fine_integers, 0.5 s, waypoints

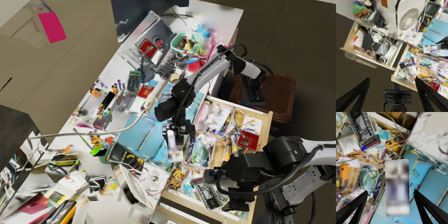R 387 36 56, -2 38 -92, 100 3 -1, 92. L 270 358 313, 47 1 -88, 2 -100 0, 92. Camera 428 667 1140, 1 -59 -81, -100 -1 0
38733,3624,5556,-19674,-20300,-3857,9180,27020,35820,31311,-30399,-364,-7618,9180

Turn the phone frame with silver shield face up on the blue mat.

39158,5142,5629,-19041,-20501,-4150,9180,27021,35819,31313,-30398,-364,-7620,9180
